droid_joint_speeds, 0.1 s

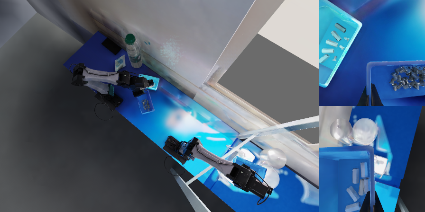R joints -87 92 120 -89 -10 -5, 55 -645 330, 22 -45 -86, -97 -23 -13, 3. L joints -56 66 50 -55 1 -21, 140 111 113, 18 -26 -95, -57 -81 11, 3. Camera -108 -222 1348, 19 14 -97, 60 -80 0

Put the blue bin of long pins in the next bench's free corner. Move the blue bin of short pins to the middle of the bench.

[-0.44, 0.04, -0.74, 0.72, -0.03, -0.12, 1.00, -0.15, 0.80, 0.27, 0.49, -0.06, -0.14, 1.00]
